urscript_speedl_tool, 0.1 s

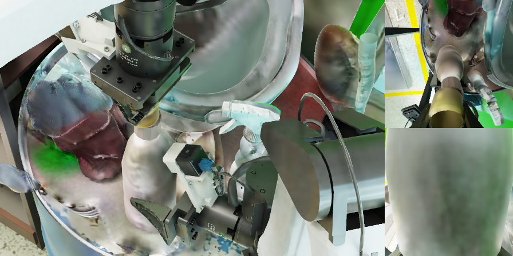R 11 695 399, -85 19 50, 50 -3 86, 76. L -8 517 398, 1 100 4, 55 -4 83, 37. Camera 784, 8 81 58, 100 -10 0

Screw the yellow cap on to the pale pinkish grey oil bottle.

speedl(in_tool([-0.004, -0.003, 0.002, 0.00, 0.00, 0.00]), a=5) # right
rq_move(51) # right
speedl(in_tool([0.011, -0.001, -0.089, -0.21, -0.05, 0.00]), a=5) # left
rq_move(255) # left
